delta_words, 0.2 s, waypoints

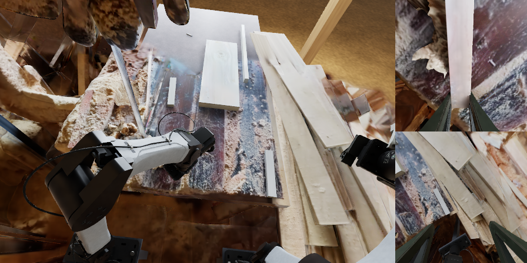R 423 392 184, 26 88 39, 83 1 -56, 92. L -26 668 276, -15 97 17, 71 -1 70, 29. Camera 700, 6 83 55, 100 -7 0

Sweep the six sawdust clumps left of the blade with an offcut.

R right 0 tipaway 0 L right 13 up 39 near 7 cw 6 close 29
